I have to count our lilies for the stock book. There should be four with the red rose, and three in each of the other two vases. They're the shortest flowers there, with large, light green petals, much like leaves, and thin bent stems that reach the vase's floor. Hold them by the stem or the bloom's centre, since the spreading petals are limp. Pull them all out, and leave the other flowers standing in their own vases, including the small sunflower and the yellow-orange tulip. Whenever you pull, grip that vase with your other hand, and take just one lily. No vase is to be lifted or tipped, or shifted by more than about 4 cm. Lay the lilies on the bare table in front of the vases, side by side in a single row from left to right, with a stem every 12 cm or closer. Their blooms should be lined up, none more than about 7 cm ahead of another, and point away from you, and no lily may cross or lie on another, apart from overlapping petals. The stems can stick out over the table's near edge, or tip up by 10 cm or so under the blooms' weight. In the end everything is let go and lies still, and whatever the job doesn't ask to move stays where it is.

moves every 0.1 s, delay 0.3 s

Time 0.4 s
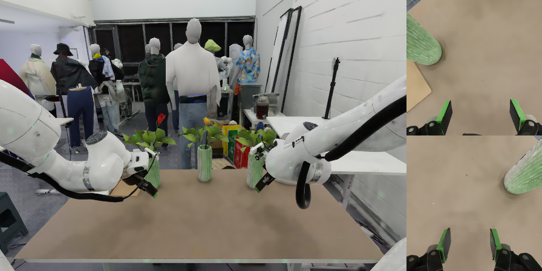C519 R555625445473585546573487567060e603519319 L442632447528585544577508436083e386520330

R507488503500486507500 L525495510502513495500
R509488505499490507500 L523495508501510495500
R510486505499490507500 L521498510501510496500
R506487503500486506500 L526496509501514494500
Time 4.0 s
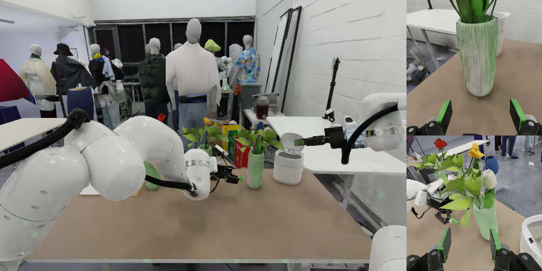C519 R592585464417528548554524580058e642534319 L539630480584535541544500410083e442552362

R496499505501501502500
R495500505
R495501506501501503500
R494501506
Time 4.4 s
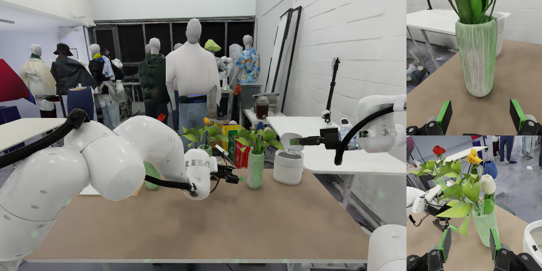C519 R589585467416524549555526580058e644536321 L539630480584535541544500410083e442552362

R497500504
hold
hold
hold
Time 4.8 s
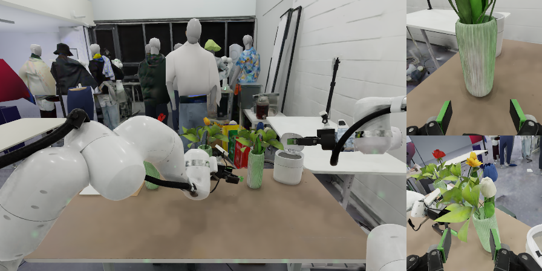C519 R587585469416521550554527580058e646537323 L539630480584535541544500410083e442552362

hold
L513503507
L526507513
L526509515
L524510515
L524506515
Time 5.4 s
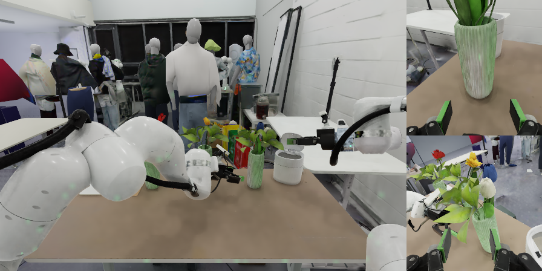C519 R587585469416521550555527579058e646537323 L542630481585534541544499410083e443554363

L519505511
L517509509
L516505509
L516505509
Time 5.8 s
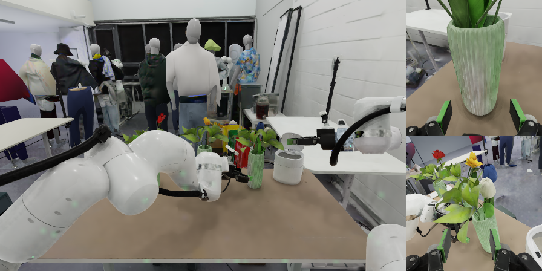C519 R587585469416521550555527579058e646537323 L552634486584535541544499410083e448565368

L514508507
L511504506
L510503505
L508504504
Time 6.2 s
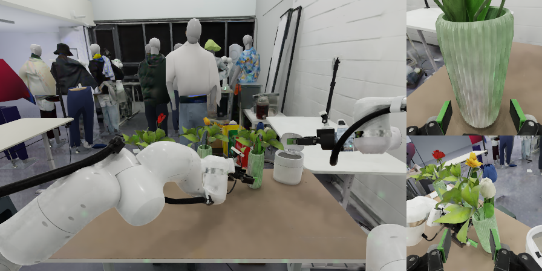C519 R587585469416521550555527579058e646537323 L558637489584535541544499410083e451574370

L507503503
L507502503
L508503503
L507503503
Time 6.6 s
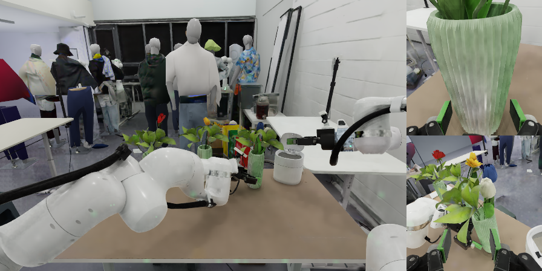C519 R587585469416521550555527579058e646537323 L561638491584535541544499410083e452580372

L505503502501500500460
L503501501501500500460
L502500500500500500460
L502500499500500500460
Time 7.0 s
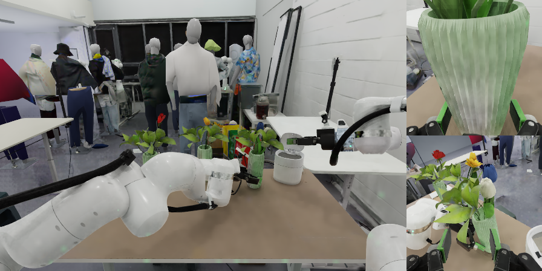C519 R587585469416521550555527579058e646537323 L563639492584535541544500410081e452584373

L502500499500500500460
L502500499500500500460
hold
hold
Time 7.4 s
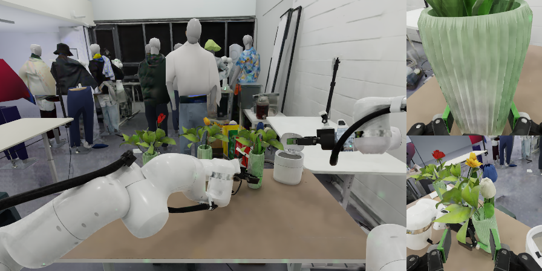C519 R587585469416521550555527579058e646537323 L563639492584535542544500410072e452585374

hold
hold
R487501506
R474503513
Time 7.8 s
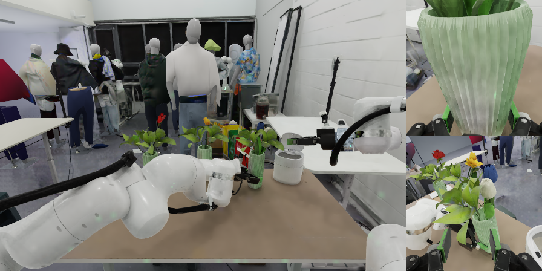C519 R587585469416521550555527579058e646537323 L564639492584535542544500410072e452585374

R478504512
R483504512
R484503511
R476506513
R477506514
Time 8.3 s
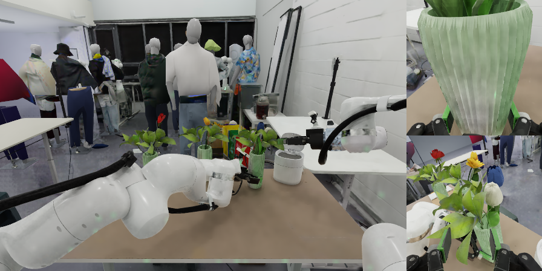C519 R578586473416521550555527579058e646537330 L564639492584535542544500410072e453585373

R492502508500500501460
R500500503500500501460
R502500500500500500460
R499500499500500500460
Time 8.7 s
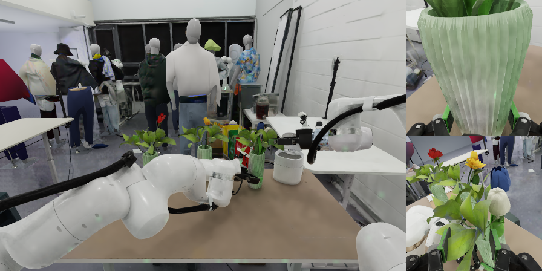C519 R570588478416521550555527579057e645538336 L564639492584535542544500410072e453585373

R498500499500500500465
R498500500500500500470
R498485498500500500470
R497470496500500500470
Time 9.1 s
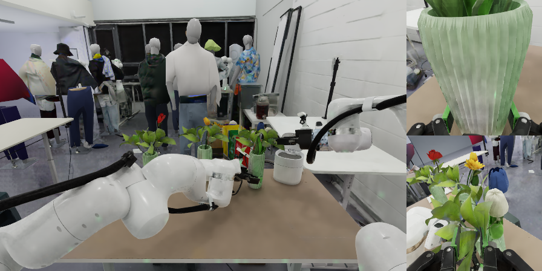C519 R570588478416521550554527579030e645538337 L564639492584535542544500410072e453585373

R499455493
R500453490
R502450487
R504449486
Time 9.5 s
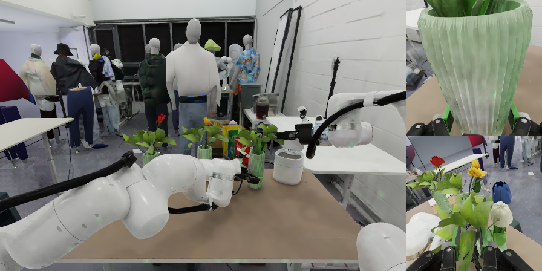C519 R569580478416520551555527579030e644537334 L564639492584535542544500410072e453585373

R504449485
R503450486
R501450487
R502450487
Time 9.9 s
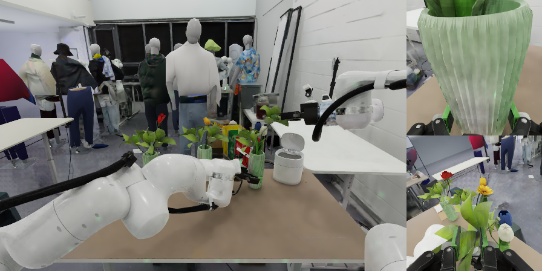C519 R570558473416519551554527579030e640533325 L564639492584535542544500410072e453585373

R501472492
R500496497
R499508501
R499502500
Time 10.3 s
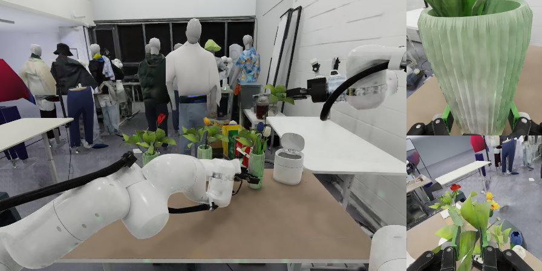C519 R571536469416519551554527580030e637531318 L564639492584535542544500410072e453585373

hold
hold
hold
hold
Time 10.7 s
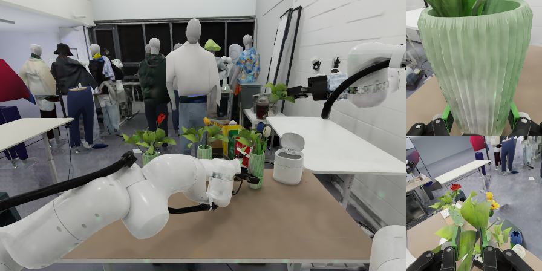C519 R571537468416520551554527579030e636530318 L564639492584535542544500410072e453585373

hold
R505498491493503496490
R511496483487507493490
R513495477484509490490
R512497477484509492490
R512502479485508492490
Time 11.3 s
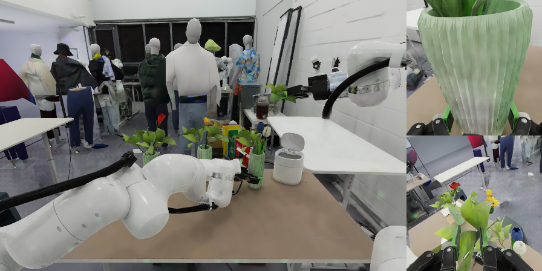C519 R572536466418526552558531576030e634530315 L564639492584535542544500410072e453585373

R513504479485508492490
R512509480485508492490
R511513482485509491490
R511519483485509491490
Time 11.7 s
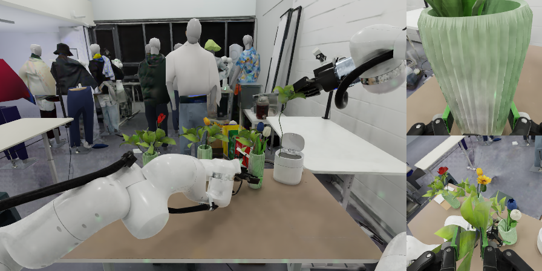C519 R577536457429547553570539559030e624526305 L564639492584535542544500410072e453585373

R511522483485508492490
R511524482485508492490
R511524482485509492490
R510524483485509491490
